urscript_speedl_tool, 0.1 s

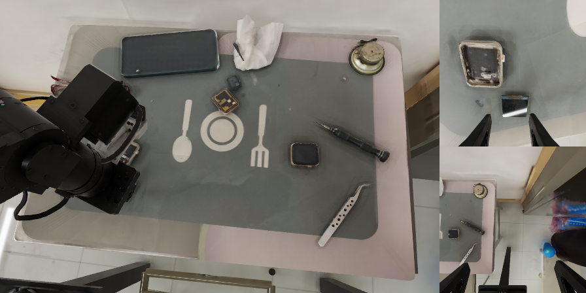R 378 196 117, 2 89 45, 100 1 -5, 94. L -182 479 76, -1 100 -1, 90 0 -43, 44. Camera 506, -4 96 28, 100 4 0

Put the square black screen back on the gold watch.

speedl(in_tool([0.000, 0.000, 0.000, 0.00, 0.00, 0.00]), a=5) # right
rq_move(0) # right
speedl(in_tool([-0.002, 0.008, 0.023, 0.00, 0.00, 0.00]), a=5) # left
rq_move(134) # left
